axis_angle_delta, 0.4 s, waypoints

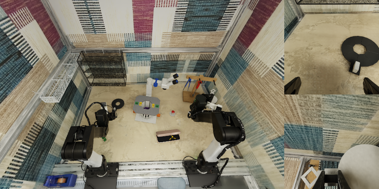R 407 -448 207, 53 -85 -2, -12 -5 -99, 20. L 383 330 82, 87 16 -46, 13 -99 -9, 93. Camera -112 56 884, 63 -1 -77, -3 -100 -1

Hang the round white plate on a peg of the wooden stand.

right position: 1.5 -1.8 1.3; rotation: 0.37 -0.86 -0.35 8.0; gripper: 0.8
left position: 0.0 0.0 0.0
